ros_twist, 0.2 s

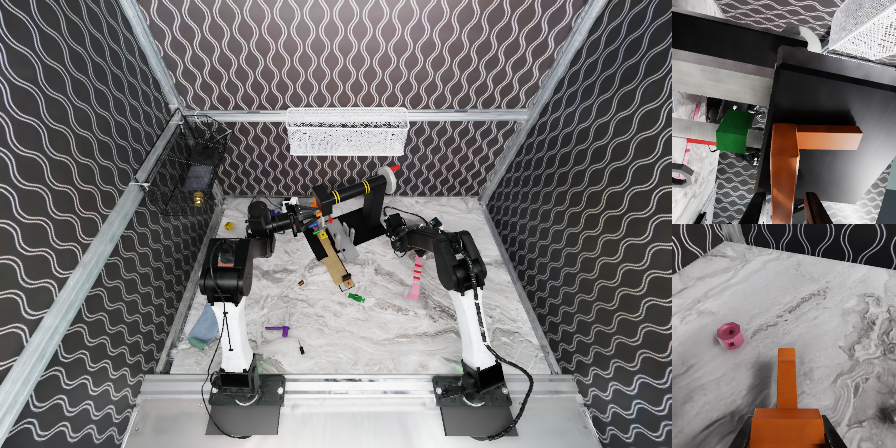R 496 -298 31, 39 -81 -44, -91 -41 -4, 35. L 478 134 206, 32 -95 2, 19 9 98, 24. Camera -125 62 900, 63 0 -78, 0 -100 0

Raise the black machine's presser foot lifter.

right_twist: {linear: {x: -0.006, y: 0.000, z: -0.018}, angular: {x: -0.02, y: 0.02, z: -0.01}}
right_gripper: {position: 0.000}
left_twist: {linear: {x: -0.008, y: -0.001, z: 0.004}, angular: {x: -0.03, y: 0.10, z: -0.02}}
left_gripper: {position: 0.025}
